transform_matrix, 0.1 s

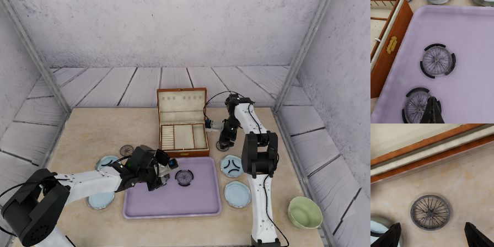R 498 -251 43, 4 17 -99, 96 -26 -1, 84. L 299 10 74, 34 -59 -73, -93 -31 -19, 0. Camera -120 -51 869, 66 -2 -75, -1 -100 1
right matrix: 0.260 0.965 0.037 0.498 0.951 -0.262 0.166 -0.251 0.169 -0.008 -0.986 0.043; gripper: 0.084
left matrix: 0.117 -0.932 0.342 0.299 -0.748 -0.309 -0.587 0.010 0.653 -0.188 -0.734 0.074; gripper: 0.000

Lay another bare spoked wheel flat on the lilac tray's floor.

right matrix: 0.260 0.965 0.029 0.497 0.951 -0.262 0.165 -0.251 0.167 -0.016 -0.986 0.040
